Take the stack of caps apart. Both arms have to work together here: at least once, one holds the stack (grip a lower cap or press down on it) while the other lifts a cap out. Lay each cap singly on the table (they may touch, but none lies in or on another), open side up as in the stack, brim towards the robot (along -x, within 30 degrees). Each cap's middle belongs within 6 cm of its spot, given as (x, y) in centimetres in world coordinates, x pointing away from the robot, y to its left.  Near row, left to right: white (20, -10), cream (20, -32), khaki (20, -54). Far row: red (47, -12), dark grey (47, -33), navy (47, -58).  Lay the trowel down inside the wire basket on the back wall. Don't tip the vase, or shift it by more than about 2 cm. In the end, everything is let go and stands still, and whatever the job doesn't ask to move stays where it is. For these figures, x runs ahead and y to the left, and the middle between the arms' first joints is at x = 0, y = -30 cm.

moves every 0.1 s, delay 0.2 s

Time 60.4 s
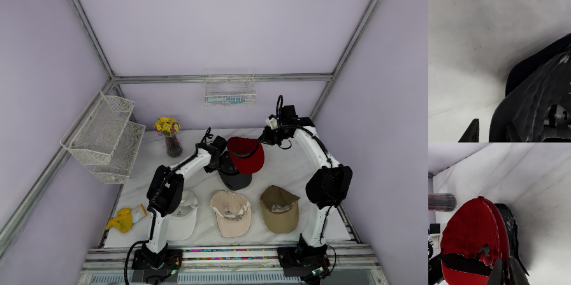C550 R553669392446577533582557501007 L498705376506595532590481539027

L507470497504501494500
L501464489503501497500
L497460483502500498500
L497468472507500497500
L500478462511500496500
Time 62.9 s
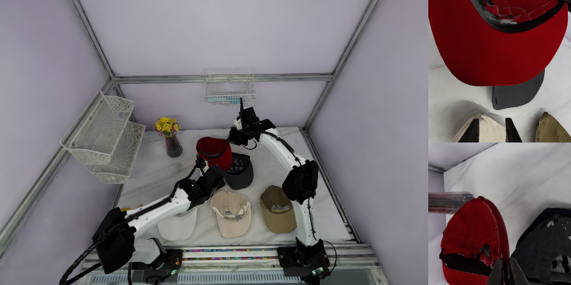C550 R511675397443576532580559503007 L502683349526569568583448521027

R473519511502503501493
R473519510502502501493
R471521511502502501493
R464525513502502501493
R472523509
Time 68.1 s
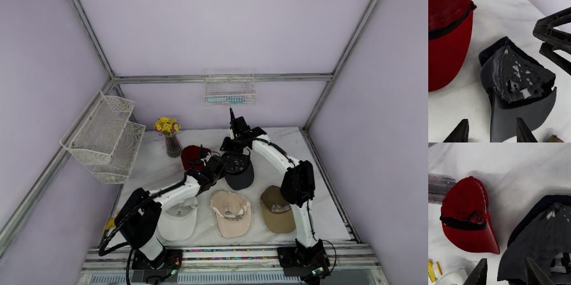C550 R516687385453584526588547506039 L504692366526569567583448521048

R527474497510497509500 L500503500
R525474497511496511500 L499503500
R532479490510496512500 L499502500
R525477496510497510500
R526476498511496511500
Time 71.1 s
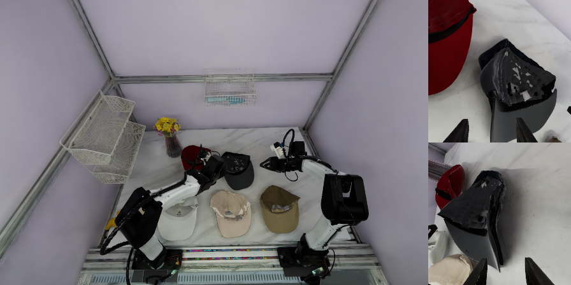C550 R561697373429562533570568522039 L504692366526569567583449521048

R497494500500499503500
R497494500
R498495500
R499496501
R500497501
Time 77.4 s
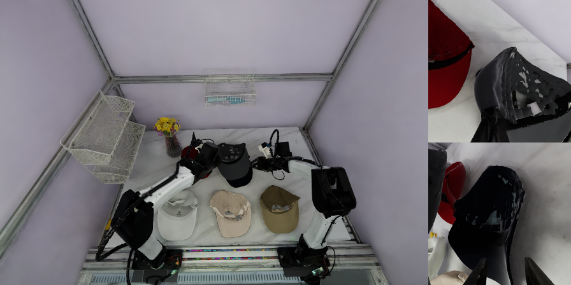C550 R546704379427560533568569524039 L499679373525567569580445524009

R495514505498503500500
R499509504498503500500
R501505504
R501505502
R501505502
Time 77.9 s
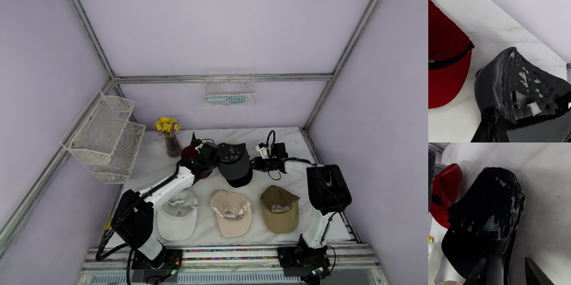C550 R545707380428561533569569523039 L499679373525567569580445524009

R501505502
R501506501499501501461
R501505500499501501461
R501504499499500500483
R501503499499500500492
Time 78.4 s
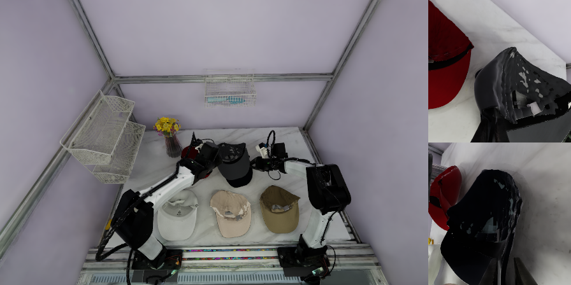C550 R545707381428561534569570521009 L499678373525567570580445524009

R501503498499500500491
R501503498499500500491
R500503498
R500503498
R500492498
R501482498
R500483498
R500483498
R500484498
R500484499
R500484499
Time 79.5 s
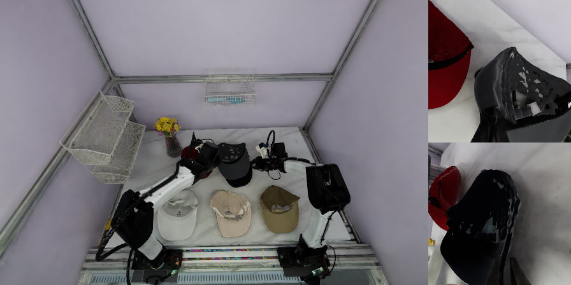C550 R545707381428561533569570520009 L499678373525567570580445524009

R500484499
R500485499
R499487501
R499488504504499501491
R498491506504499501491
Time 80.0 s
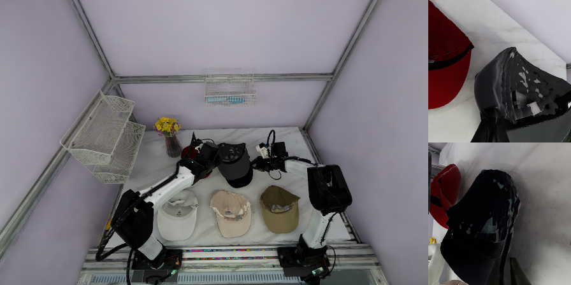C550 R545705379429563531569570518009 L499678373525567570580445524009

R499494505504499501491
R498496503
R499498502
R499498501
R499498501
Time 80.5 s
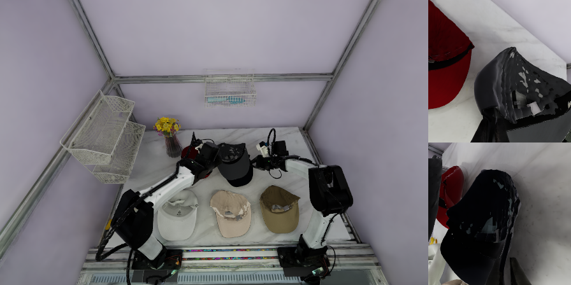C550 R545704380428562532569569520009 L499679373525567570580445524009

hold
hold
hold
R499501498
R499502498
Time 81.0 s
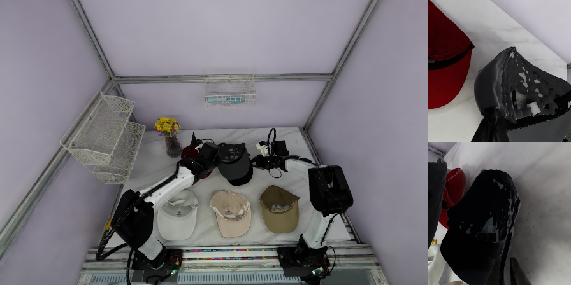C550 R545703381428561534569569522009 L499679373525567570580445524009

R500502498
R500502498
R515502499499502500491
R530502500499503500491
R540501501499504500491
R547501501499505499491
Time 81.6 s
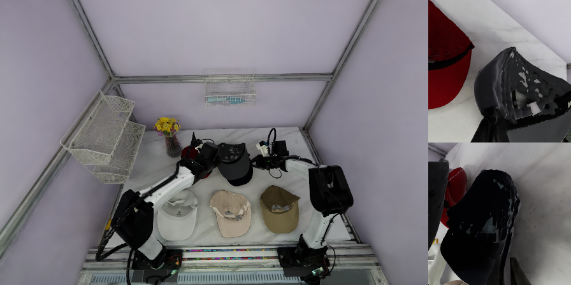C550 R547703381428560534568570522009 L499679373525567570580445524009

R545502497498504499491
R540503495498503500491
R540503494497503500491
R541503495497503500491
R540502495497502500491
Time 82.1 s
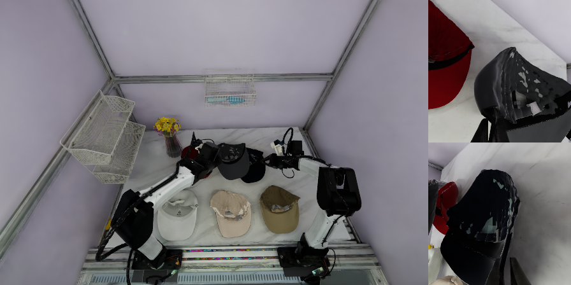C550 R566702383431560542570569517009 L499679373525567570580445524009

R541500497498502501491
R541499500498502501491
R539502499498502501491
R536509498496502502491 L505511510498501503491
R532516496494501503491 L510520521496503505491
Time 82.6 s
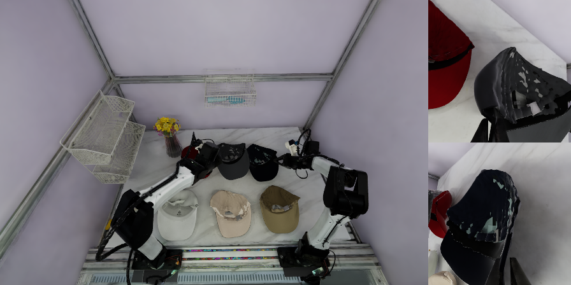C550 R584699384435559548572567515009 L499679373525567570580445524009

R531521496493501503491 L514528530495505507491
R521518496493501503491 L511519524497506505491
R510518495494500503491 L507516516499505503491
R500518495495499504491 L504514511500505501491
R498519496495499504491 L506516511501504501491
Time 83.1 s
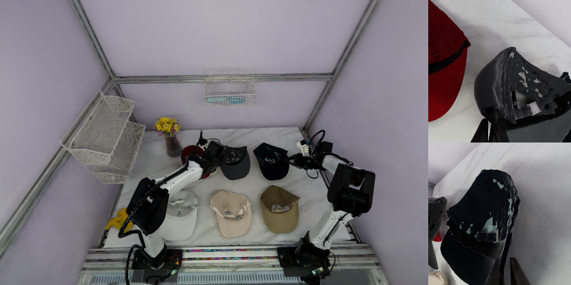C550 R596701384437559551573567512009 L503690380522573565584453525009

R497521496494499504491 L505520510500504501491
R497522496494499503491 L504519508500503501491
R497521496494499503491 L503514506500503500491
R497519495494499503491 L501513505
R498518495494500503491 L501511504
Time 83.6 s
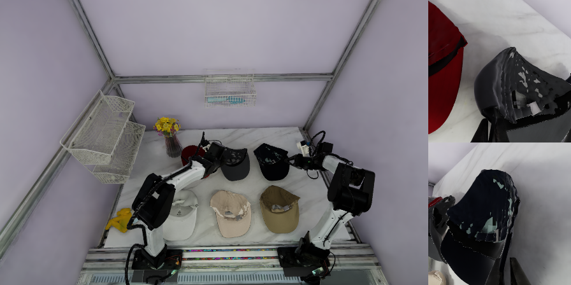C550 R596703385437559550573567513009 L504696382523573564585453523009

R498517495494500503491 L500512503
R497517495494500504491 L501513502
R497517495494500504491 L500514502
R497515495494500503491 L500513502
R498509496496500502491 L500510502
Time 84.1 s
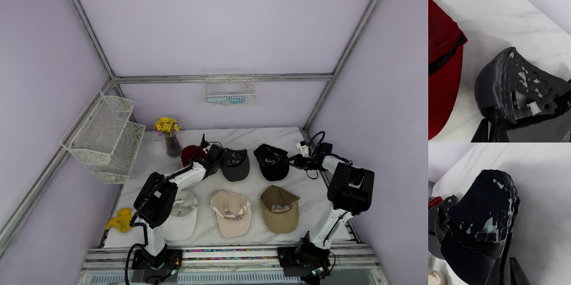C550 R596705384436559549572568512009 L504699383523573565585453523009

R498503497 L500507502
R499502497498500501531 L500504502
R499502497498500501531 L500504501
R500503498498500501523 L500504501
R500503498 L500504500
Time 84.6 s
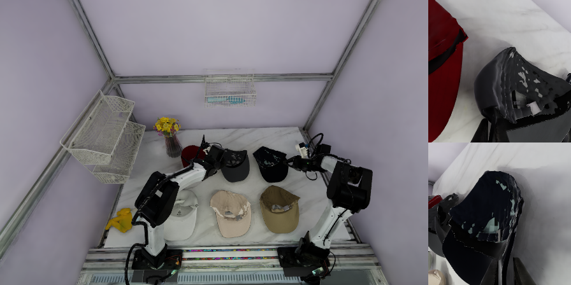C550 R595706384435559548571570511038 L504700383524573565585453522009

R501503499 L501502499
hold
L500499500500500500540
L500499500500500500540
L499500499499500500530
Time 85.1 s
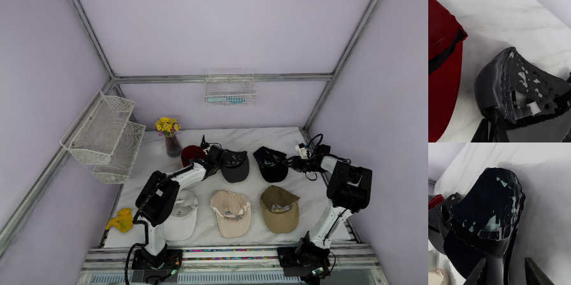C550 R595707383434559546570571510039 L504701383524573564586453521019

hold
L499501499
L498501499
L498501499
hold
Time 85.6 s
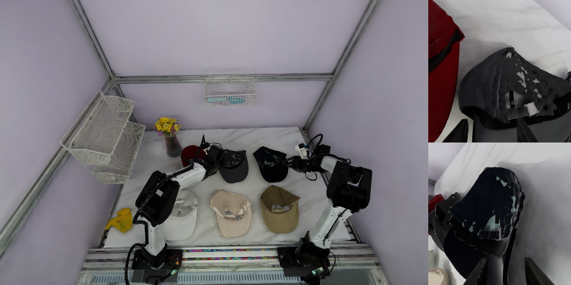C550 R595707383434559546570571510039 L505701383525573564585452521049

hold
hold
hold
L501498501
L501498501
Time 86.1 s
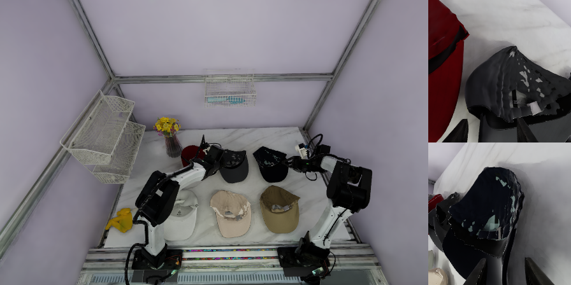C550 R595707383434559546570570509039 L504702383524574563586454522049

L501498501
L501498501
L501498501
L501498501
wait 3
R510482493 L497481490
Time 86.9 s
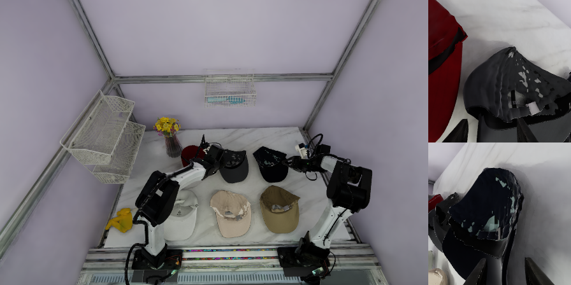C550 R595707383435560546571570510039 L504701383524574563586453522049

R519464486 L493462481
R519445485 L493440480
R510430486 L494423485
R497420489502497501540 L497419491502499499540
R491419489501497501540 L497428490500499501540
R488444488499498503534 L495460487497499503523
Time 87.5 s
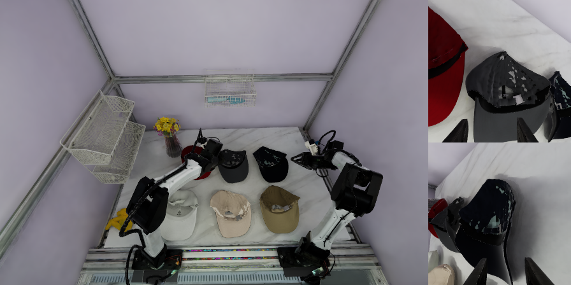C550 R604691382437561549573568508057 L503680381526571566585451520068

R487469486498498504514 L494486485495499504500
R487488486497498504508 L493503486495499504500
R489493490498498504500 L495504489497499503500
R490492493500498503500 L497500493
R491492495 L498498495
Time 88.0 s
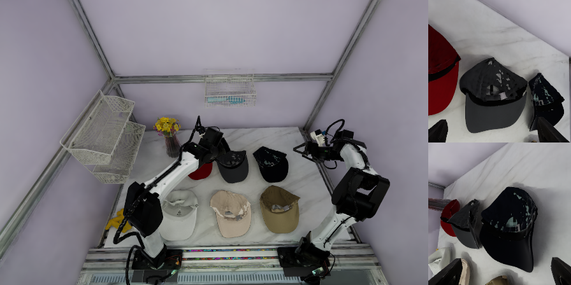C550 R603679381437561547572569508091 L502671380525573564586453521091

R493492496 L498498495
R495492497 L498497496
R496494497 L498498497
R497497498
R498501499
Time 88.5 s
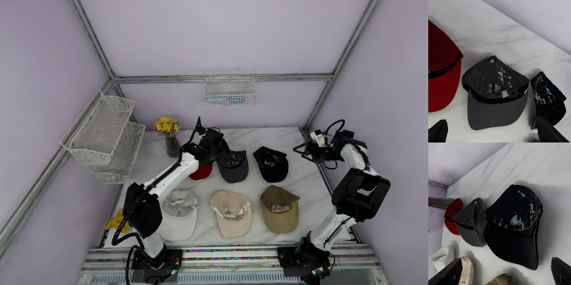C550 R602676380435559548571570510091 L502670378524573564586453521091

R499503500
R499502500
hold
hold
hold
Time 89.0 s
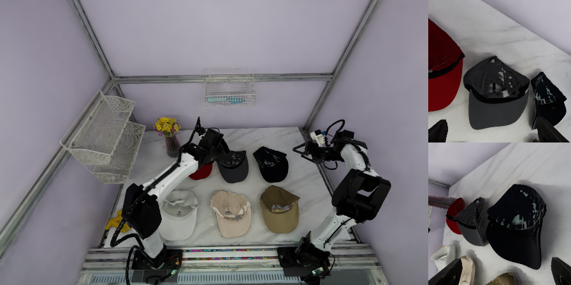C550 R601677379434559547570570510091 L502670378523573564586454522091

hold
hold
hold
hold
hold
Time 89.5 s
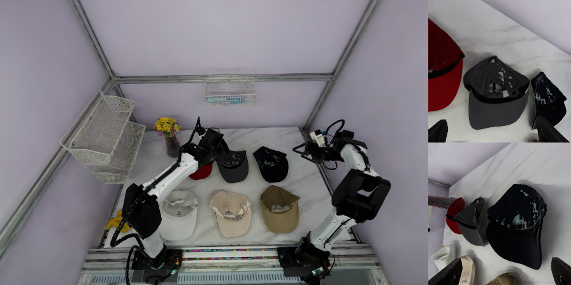C550 R601677379434559547570570510091 L502670378523573564586454522091

hold
hold
hold
hold
hold
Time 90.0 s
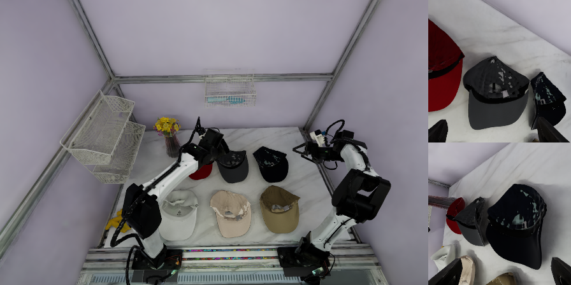C550 R601677379434559547570570510091 L502670378524573564586453522091

hold
